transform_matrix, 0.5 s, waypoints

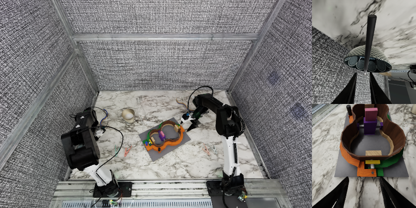R 363 -130 50, -35 60 -72, 88 48 -3, 65. L 218 489 89, -29 43 -86, -63 -75 -17, 26. Camera -127 75 880, 64 -1 -77, -1 -100 0
right matrix: -0.325 0.877 -0.353 0.363 0.638 0.479 0.603 -0.130 0.698 -0.029 -0.715 0.050; gripper: 0.065
left matrix: 0.717 -0.635 -0.287 0.218 -0.495 -0.754 0.432 0.489 -0.491 -0.168 -0.855 0.089; gripper: 0.026

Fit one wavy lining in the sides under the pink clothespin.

right matrix: -0.374 0.867 -0.330 0.370 0.631 0.499 0.594 -0.132 0.679 0.014 -0.734 0.060; gripper: 0.066
left matrix: 0.720 -0.631 -0.288 0.215 -0.486 -0.755 0.441 0.488 -0.496 -0.177 -0.850 0.113; gripper: 0.028
